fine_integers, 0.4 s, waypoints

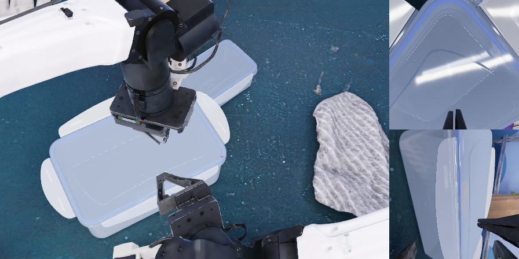R 125 31 91, 74 47 -48, 44 21 88, 75. L 228 51 100, -5 -6 -100, -30 -95 8, 0. Camera -129 -3 731, 50 1 -86, 2 -100 0
12545,3088,9104,11990,20353,12468,7533,22787,5137,10005,30337,-4743,-573,0

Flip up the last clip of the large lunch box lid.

12708,3739,8985,10989,19400,12595,7572,22694,6745,7478,31283,-4547,-1154,0
